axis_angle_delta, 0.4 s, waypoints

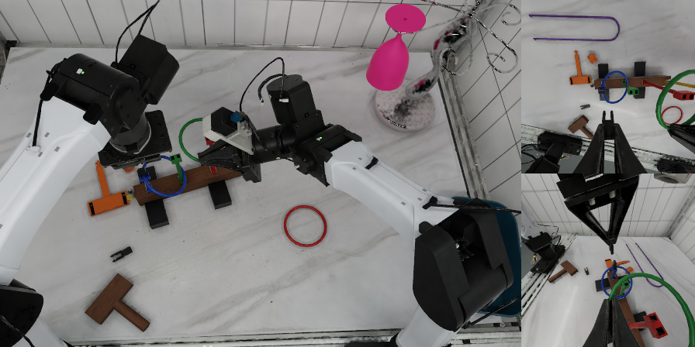R 331 54 203, -4 93 -37, 100 4 -1, 6. L 326 159 231, 21 6 -98, 28 -96 0, 12. Camera 0 11 849, 42 -7 -90, -3 -100 6

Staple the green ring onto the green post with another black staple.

right position: 0.1 0.2 -2.2; rotation: 0.96 0.28 -0.03 5.1; gripper: 0.0
left position: 0.0 0.0 0.0; gripper: 0.0
